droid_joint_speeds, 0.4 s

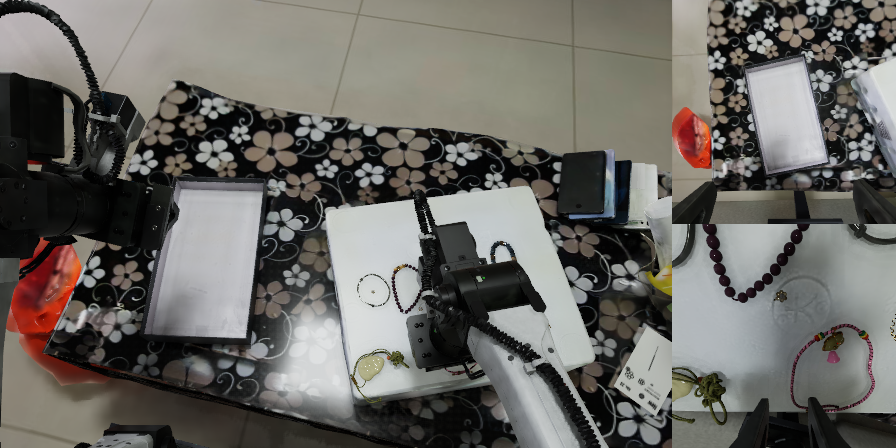R joints 23 87 69 -73 0 1, 235 -129 130, -1 -1 -100, 38 -92 0, 28. L joints 13 76 99 -84 6 12, 274 274 322, 49 1 -87, -1 -100 -2, 94. Camera 63 -19 812, 44 10 -89, 22 -97 0

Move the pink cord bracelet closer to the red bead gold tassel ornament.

[0.00, -0.03, -0.01, 0.00, 0.01, 0.00, 0.70, 0.00, 0.00, 0.00, 0.00, 0.00, 0.00, 0.00]
